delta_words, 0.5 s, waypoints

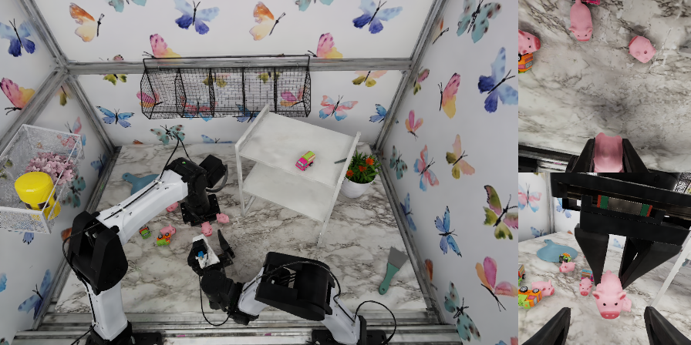R -152 766 377, -30 4 95, 93 -19 30, 68. L -165 755 425, 1 100 3, 95 -2 32, 22. Camera 893, 0 77 63, 100 0 0

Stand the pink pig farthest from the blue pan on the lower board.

R left 3 down 4 away 19 tipnear 1 open 1 L left 3 down 9 away 2 tipnear 1 tipleft 1 close 3
